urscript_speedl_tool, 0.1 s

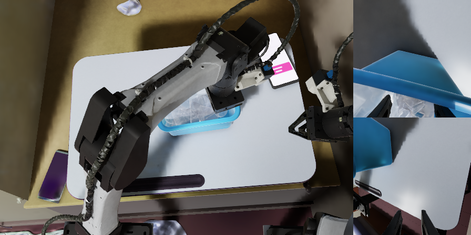R 190 764 269, -56 81 18, 83 55 8, 27. L 23 764 356, -3 99 13, 31 13 -94, 55. Camera 862, -9 92 37, 99 10 0

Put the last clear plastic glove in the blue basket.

speedl(in_tool([0.000, 0.000, 0.000, 0.00, 0.00, 0.00]), a=5) # right
rq_move(180) # right
speedl(in_tool([-0.036, -0.034, -0.213, -0.25, 0.10, -0.33]), a=5) # left
rq_move(93) # left
